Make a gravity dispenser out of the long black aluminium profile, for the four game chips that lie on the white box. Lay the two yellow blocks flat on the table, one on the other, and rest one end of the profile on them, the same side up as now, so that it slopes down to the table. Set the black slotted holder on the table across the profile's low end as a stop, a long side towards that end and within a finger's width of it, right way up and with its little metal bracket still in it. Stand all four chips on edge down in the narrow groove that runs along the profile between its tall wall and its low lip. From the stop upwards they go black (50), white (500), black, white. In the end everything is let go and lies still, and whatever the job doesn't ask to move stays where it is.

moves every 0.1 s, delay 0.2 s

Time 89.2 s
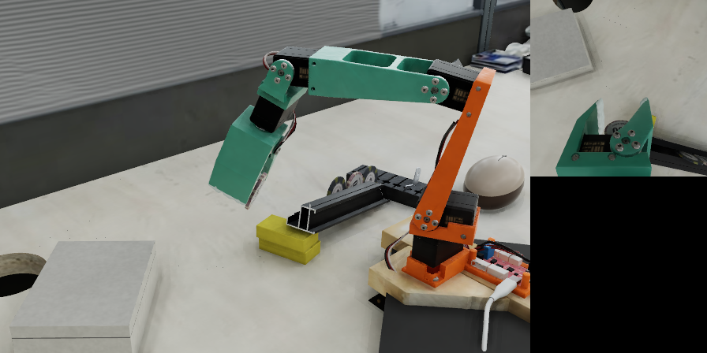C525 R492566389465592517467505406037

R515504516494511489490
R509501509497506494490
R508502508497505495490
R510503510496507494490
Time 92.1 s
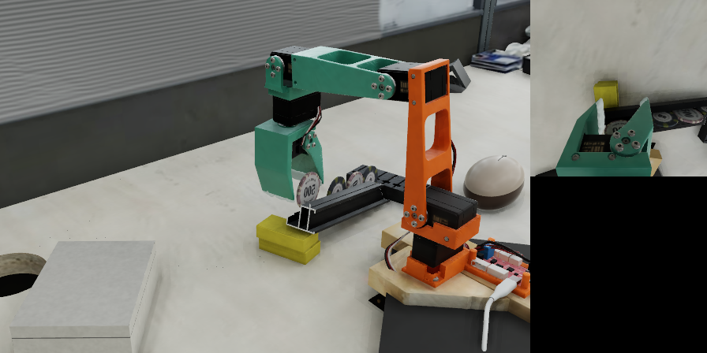C525 R505573400500600502440502420037

R499507498
R499504498
R500502498
R500502498
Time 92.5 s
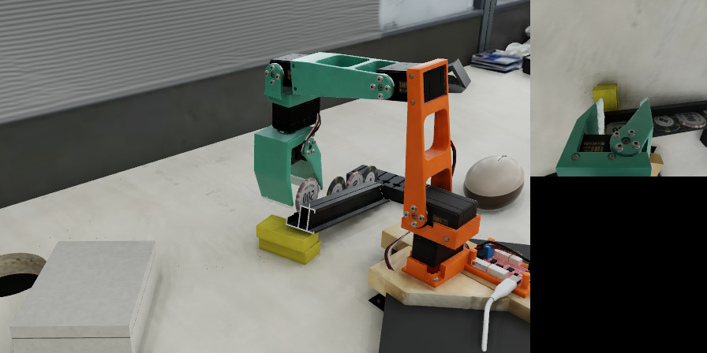C525 R505574400500600502440502420037

R500502498
R499502498
R499502499
hold
hold
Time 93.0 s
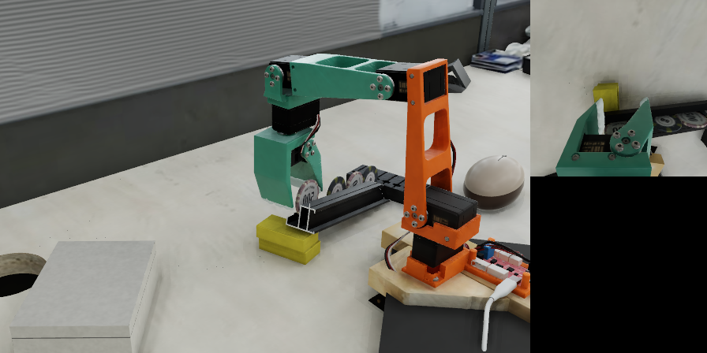C525 R505575400500600502440502420037

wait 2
R500500500500500500514
R500500500500500500509
R500500500500500500506
hold
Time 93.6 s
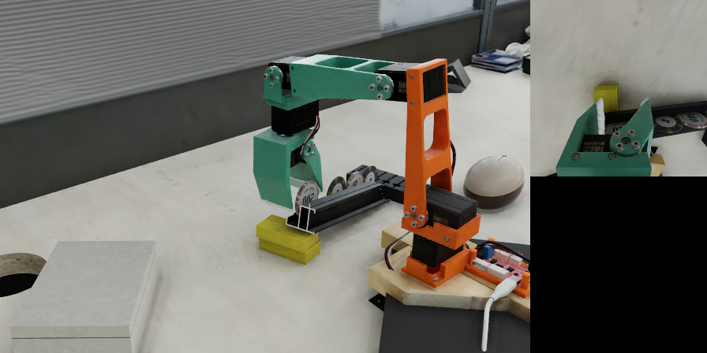C525 R505575400501600502440502420041

hold
hold
R499491501502500502500
R497482502504500504500
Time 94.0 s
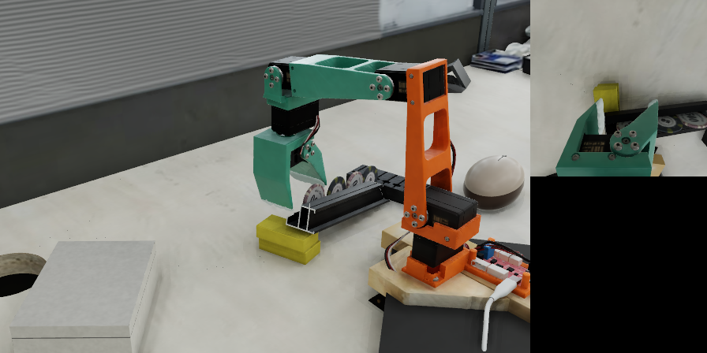C525 R505575400501600502440502420045

R495480504508500508500
R493479507512500512500
R493480507512500513500
R493481507513500513500
